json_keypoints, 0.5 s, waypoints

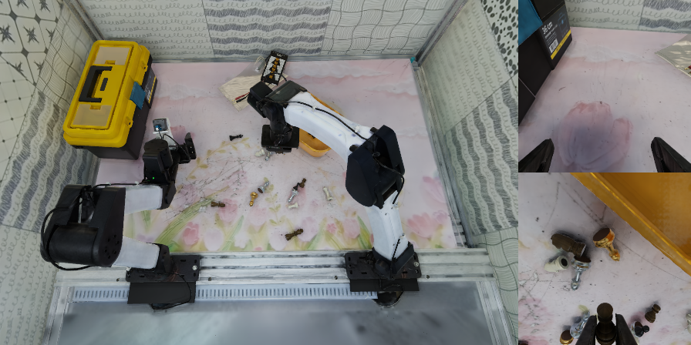R 327 -31 82, -2 -2 -100, -10 -100 3, 15. L 378 293 76, 89 7 -44, 8 -100 0, 84. Camera -36 24 838, 36 1 -93, -1 -100 -2
{"right": {"points": [329.8, -27.7, 201.6, 328.9, -13.2, 81.2, 325.5, -48.0, 82.2]}, "left": {"points": [270.4, 283.9, 128.7, 381.9, 240.8, 75.6, 373.3, 344.6, 75.6]}}

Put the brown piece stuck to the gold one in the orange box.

{"right": {"points": [389.8, -132.6, 239.3, 382.8, -124.7, 119.3, 393.2, -141.7, 119.2]}, "left": {"points": [270.4, 283.9, 128.8, 381.9, 240.8, 75.8, 373.4, 344.6, 75.7]}}
